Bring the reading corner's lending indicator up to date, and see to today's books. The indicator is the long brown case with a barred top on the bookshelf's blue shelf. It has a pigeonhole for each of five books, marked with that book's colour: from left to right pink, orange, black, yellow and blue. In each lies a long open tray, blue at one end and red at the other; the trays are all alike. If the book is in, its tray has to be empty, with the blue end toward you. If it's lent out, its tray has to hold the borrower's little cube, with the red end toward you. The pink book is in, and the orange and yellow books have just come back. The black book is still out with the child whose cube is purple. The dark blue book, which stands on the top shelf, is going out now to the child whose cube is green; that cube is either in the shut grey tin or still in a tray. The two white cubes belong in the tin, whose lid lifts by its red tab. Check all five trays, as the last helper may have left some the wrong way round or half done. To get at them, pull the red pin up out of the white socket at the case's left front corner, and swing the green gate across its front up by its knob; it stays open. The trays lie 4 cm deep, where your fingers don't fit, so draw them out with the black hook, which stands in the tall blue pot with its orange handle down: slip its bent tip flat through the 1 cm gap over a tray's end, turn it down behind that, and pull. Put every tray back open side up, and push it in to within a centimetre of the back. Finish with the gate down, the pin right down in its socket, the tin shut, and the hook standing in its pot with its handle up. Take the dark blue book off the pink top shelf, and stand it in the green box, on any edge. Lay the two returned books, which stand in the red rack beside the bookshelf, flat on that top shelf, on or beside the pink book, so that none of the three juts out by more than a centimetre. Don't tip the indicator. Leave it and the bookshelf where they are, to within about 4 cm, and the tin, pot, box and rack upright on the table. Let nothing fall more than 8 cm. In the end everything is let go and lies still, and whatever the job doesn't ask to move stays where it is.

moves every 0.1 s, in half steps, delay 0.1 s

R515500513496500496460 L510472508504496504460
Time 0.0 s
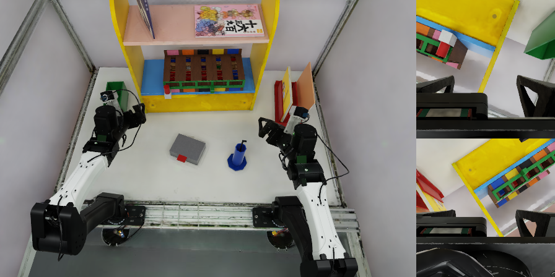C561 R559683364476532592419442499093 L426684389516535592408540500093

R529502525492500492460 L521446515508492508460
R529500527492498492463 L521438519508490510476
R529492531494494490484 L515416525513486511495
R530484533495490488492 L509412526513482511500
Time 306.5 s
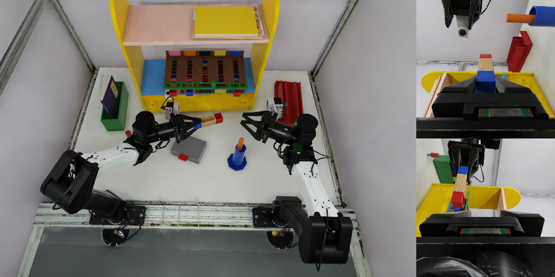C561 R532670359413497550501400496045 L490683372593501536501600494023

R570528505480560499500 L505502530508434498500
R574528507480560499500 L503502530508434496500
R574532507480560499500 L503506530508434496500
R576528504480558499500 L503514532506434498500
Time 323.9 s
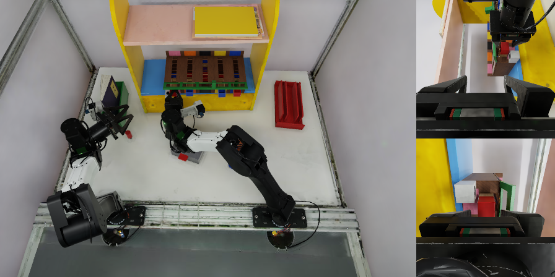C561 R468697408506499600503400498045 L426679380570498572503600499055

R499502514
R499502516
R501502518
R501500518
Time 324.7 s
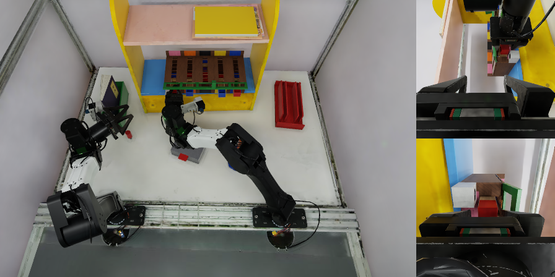C561 R467698412506499600503400499045 L426679380570498572503600499055

hold
R500496500502500502495
R500492500502500502495
R500494500500500502490
R500494500502500502490
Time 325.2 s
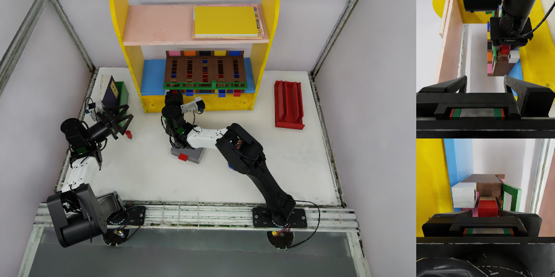C561 R467698412506499600502400499039 L426679380570498572503600499055

R500494500500500502490
R502494500500500502490
R502496500500500502490
R502496500500500502490
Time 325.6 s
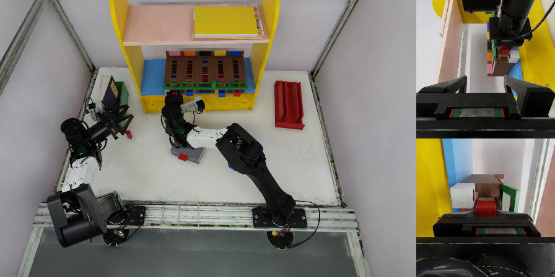C561 R467697412506499600502400499025 L426679380570498572503600499055

R502498500500500500490
R502498500500500500495
R502498500500500500495
R503494474500500502495
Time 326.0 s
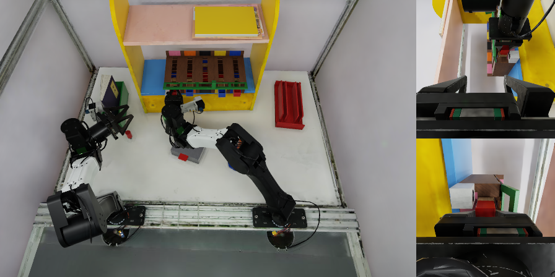C561 R467697412506499600503400499024 L426679380570498572503600499055

R504488448500500500505
R504490420
R503490400
R504490420
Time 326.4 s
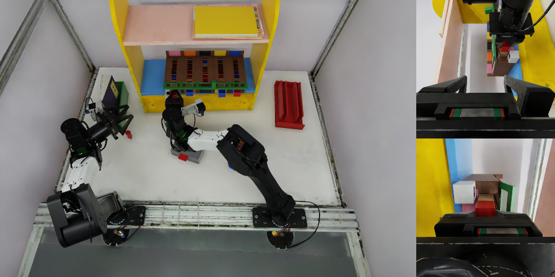C561 R468697407505499600503400499024 L426679380570498572503600499055

R506488422
R508488418
R508488418
R512484409500496502500
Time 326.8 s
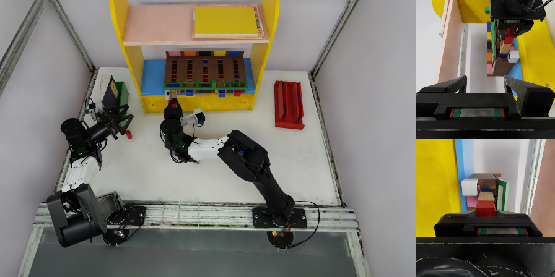C561 R467698395505499600502400499024 L426679380570498572503600499055

R522476409500490504500
R529472429502492504500
R534466452502480506500
R539456476502468508500
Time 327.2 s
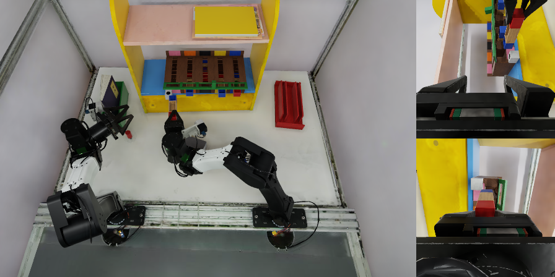C561 R469699383498501600498400501024 L426679380570498572503600499055

R543448482502456508500
R542436490505450512500
R531438487505446514500
R523448479502440510500
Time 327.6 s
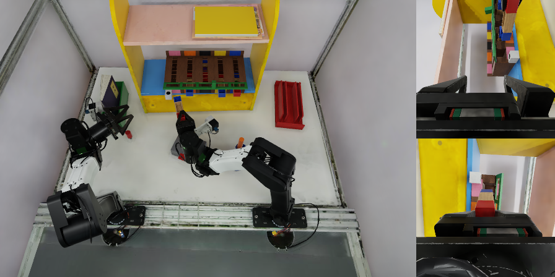C561 R478695381481503598497400502024 L426679380570498572503600499055

R517454473502438508500
R515454469502436508500
R510460463502436506500
R508466460502436504500
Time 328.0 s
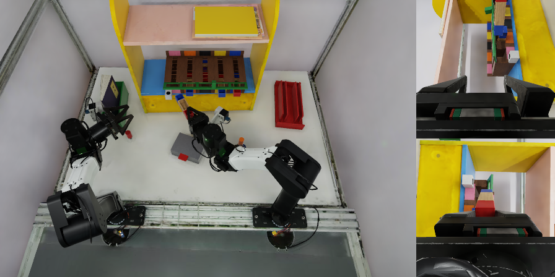C561 R484691382459503591499400503024 L426679380570498572503600499055

R506470456502434504500
R504472452502434504500
R506472448502434504500 L526498493500512500500
R505472444502434504500 L551496486500526500500
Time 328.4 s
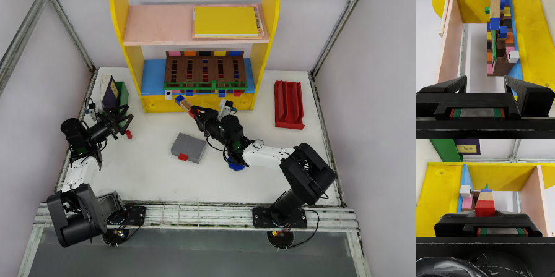C561 R489688381436503577499400504024 L426679380570498572503600499055

R509472442502434504500 L577494476500540500500
R513472439502436504500 L591492474500548500500
R508472446504450504500 L565492483500536500500
R511466445506450506500 L563484483502536500500
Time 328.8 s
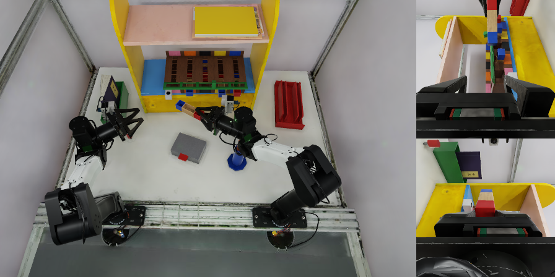C561 R494687378416505555498400507024 L437680377582499557503600497055

R520458447508448508500 L571478483504540500500
R518456457510458508500 L561478487504534500500
R524452459510456510500 L565480483504538500500
R526454455510452510500 L571482481504540500500
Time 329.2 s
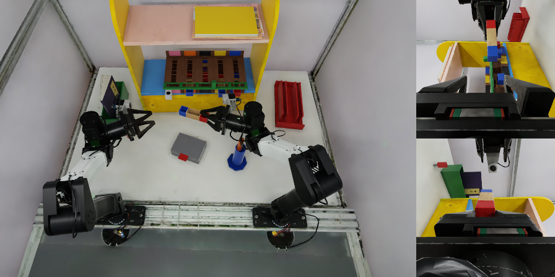C561 R498686375407505537498400508024 L448680374591499541503600497055

R520460459510458508500 L559482487504532500500
R519470467508466506500 L565482487504536500500
R511478469506472506500 L572482489504538500500
R507482474506478504500 L564484493502532500500
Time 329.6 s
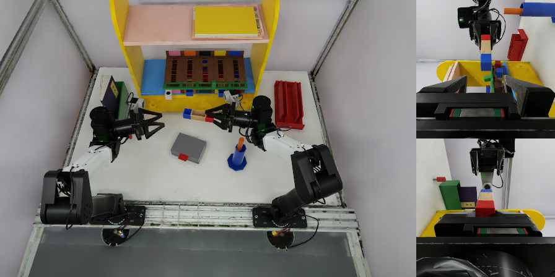C561 R502682372402501521500400506024 L459679372597498524503600497055

R509480482506482504500 L568486493502532500500
R509476486506486504500 L568486497502530500500
R508478490506490504500 L556488503502524500500
R506484490504492504500 L554490502502516500500
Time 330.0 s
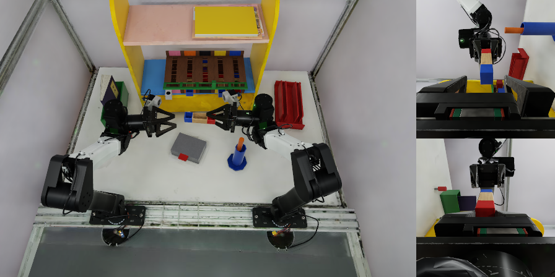C561 R503682370401501513500400506024 L470678371600499507502600496055

R504486490504494504500 L546490502502506498500
R504486492504494504500 L546490506
R504484494506496504500 L537492512
R504484496506498504500 L531490519
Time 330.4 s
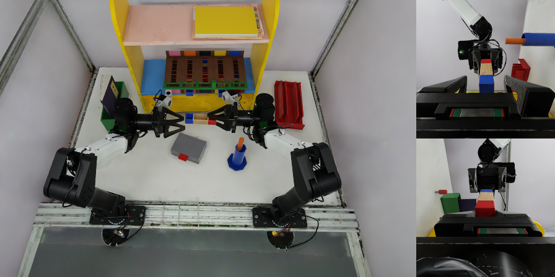C561 R504682370400501510500400507024 L477678369600498499502600496055

R502482496506498504500 L529488519
R502482496506498504500 L531488517
R502482496506498504500 L529490517
R502482498508498504500 L527494519
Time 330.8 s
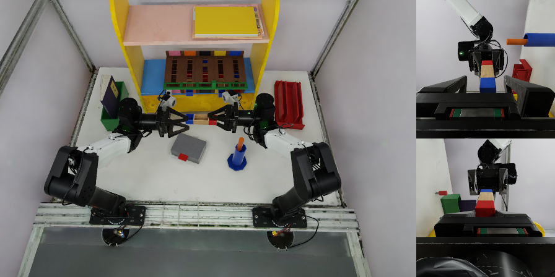C561 R504682369400500509500400507024 L481678369600498499502600497055

R502482498508500504500 L527494517
R502482498508500504500 L527494517
R500482498508500504500 L523492515
R502482498508500504500 L517494517
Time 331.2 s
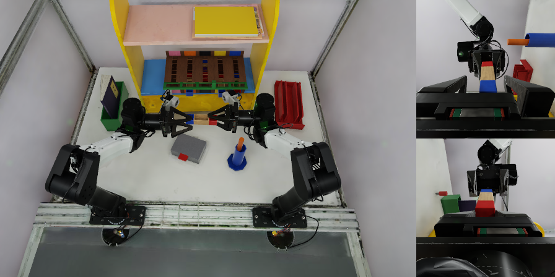C561 R504682369400500508500400507024 L483678370600498500502600497055

R502482498506500504500 L513494515
R502482498506500504500 L511496516
R500484498506500502500 L511494514
R500484498506500502500 L511496514
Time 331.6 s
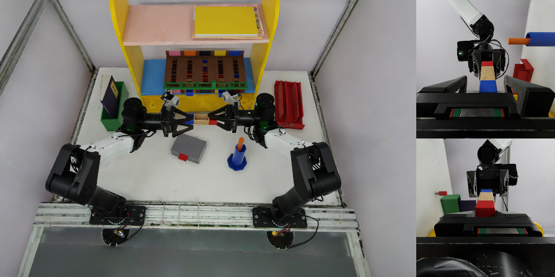C561 R504682370400500508500400507024 L484678370600498500502600497055

R500484498506500502500 L511496514
R500484498506500502500 L511496514
R500486496506500502500 L511494514
R500486496506500504500 L511494514
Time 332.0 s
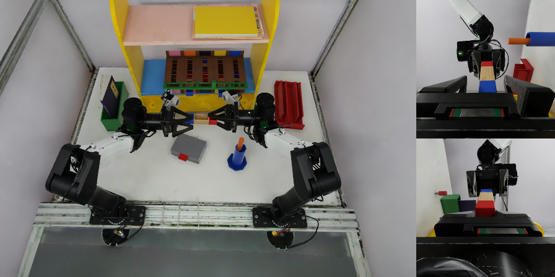C561 R504682370400500508500400507024 L484678370600498500502600497055

R502486496506500504500 L509496512
R500486496506500504500 L506498508
R500488496506500502500 L506500508
R502488496506500502500 L506500508
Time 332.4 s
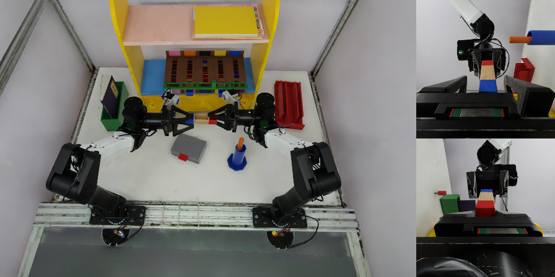C561 R504681370400500508501400506024 L484677371600498501502600498055

R502488496506500502500 L506500508
R502488496 L506498508
R500488496 L506498508
R500488496 L506498506
R500488496 L504500506
R500488496 L504500506
R500488496 L504500506
R500488496 L504500506
R502488496 L504498506
R502488496 L504498506
R500490496 L504498506
R500490498 L504500504
R500492498 L504500504
R502492498 L502500504
